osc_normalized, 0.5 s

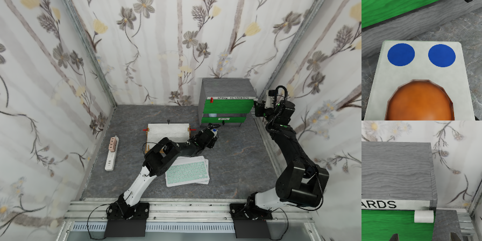R 480 -384 313, 97 4 -24, 5 -100 2, 41. L 424 -137 47, 71 -44 -55, -51 -86 3, 75. Camera -107 61 878, 63 -1 -78, 0 -100 2

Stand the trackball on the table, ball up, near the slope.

[0.000, -0.004, -0.001, -0.002, -0.006, 0.001, 0.14, -0.003, 0.001, -0.006, 0.005, 0.005, 0.006, 0.30]
